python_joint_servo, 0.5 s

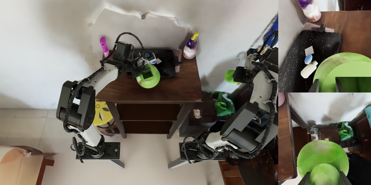R joints -35 83 70 -47 -13 -21, 317 -422 173, 54 -9 -84, -18 -98 0, 39. L joints -21 96 66 -14 30 46, 392 13 152, 41 -69 -60, -91 -30 -28, 21. Camera -124 32 844, 46 2 -89, 1 -100 -2
right.servo_j([-0.606, 1.442, 1.214, -0.812, -0.230, -0.360])
right.gripper.move(0.039)
left.servo_j([-0.360, 1.681, 1.157, -0.239, 0.529, 0.803])
left.gripper.move(0.021)

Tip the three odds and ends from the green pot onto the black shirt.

right.gripper.move(0.000)
left.servo_j([-0.402, 1.770, 1.243, -0.455, 0.442, 0.561])
left.gripper.move(0.000)
